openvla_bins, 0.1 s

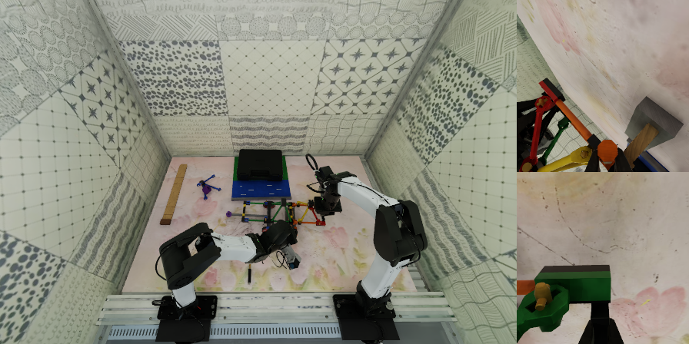R 278 181 885, 1 61 79, 100 3 -4, 10. L 145 245 832, 64 -3 76, -68 43 59, 12. Camera 877, -1 -64 -77

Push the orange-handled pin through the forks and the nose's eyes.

128 128 128 128 128 128 0 128 129 124 129 131 128 0
